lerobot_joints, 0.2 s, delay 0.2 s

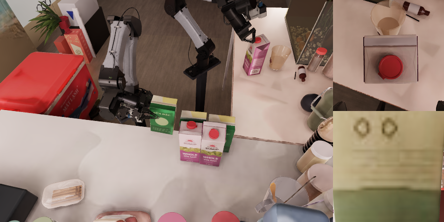R joints -49 57 29 -62 -67 90, 196 -208 150, 69 61 -40, -66 75 0, 55. L joints 18 46 54 -66 -25 -34, 160 346 220, 32 55 -77, 86 -51 0, 92. Camera 667 -466 781, -54 34 -77, 61 79 -8
{"right_j1.pos": -48.5, "right_j2.pos": 57.2, "right_j3.pos": 29.4, "right_j4.pos": -62.0, "right_j5.pos": -66.6, "right_j6.pos": 90.3, "right_grip.pos": 60, "left_j1.pos": 17.9, "left_j2.pos": 46.1, "left_j3.pos": 53.7, "left_j4.pos": -65.7, "left_j5.pos": -25.0, "left_j6.pos": -34.2, "left_grip.pos": 100}

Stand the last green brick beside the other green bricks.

{"right_j1.pos": -46.4, "right_j2.pos": 59.5, "right_j3.pos": 25.7, "right_j4.pos": -50.3, "right_j5.pos": -71.9, "right_j6.pos": 96.5, "right_grip.pos": 14, "left_j1.pos": 17.9, "left_j2.pos": 46.1, "left_j3.pos": 53.7, "left_j4.pos": -65.7, "left_j5.pos": -25.0, "left_j6.pos": -34.2, "left_grip.pos": 100}
